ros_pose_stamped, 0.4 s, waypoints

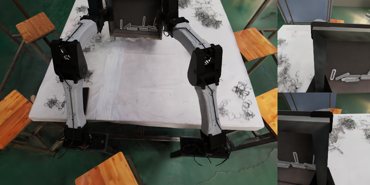R 667 -84 211, 91 8 -40, 7 -100 -5, 11. L 681 227 220, 92 -5 -38, -6 -100 0, 11. Camera -83 -5 728, 45 5 -89, 6 -100 -3
right_pose: {position: {x: 0.6672, y: -0.0844, z: 0.2109}, orientation: {x: -0.837, y: -0.013, z: -0.546, w: 0.041}}
right_gripper: {position: 0.0106}
left_pose: {position: {x: 0.6806, y: 0.2266, z: 0.2203}, orientation: {x: 0.830, y: -0.025, z: 0.556, w: 0.015}}
left_gripper: {position: 0.0107}

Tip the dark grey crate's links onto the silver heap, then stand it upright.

right_pose: {position: {x: 0.7240, y: -0.0790, z: 0.2436}, orientation: {x: -0.692, y: -0.022, z: -0.721, w: 0.020}}
right_gripper: {position: 0.0000}
left_pose: {position: {x: 0.7410, y: 0.2347, z: 0.2542}, orientation: {x: 0.670, y: -0.031, z: 0.742, w: 0.025}}
left_gripper: {position: 0.0000}
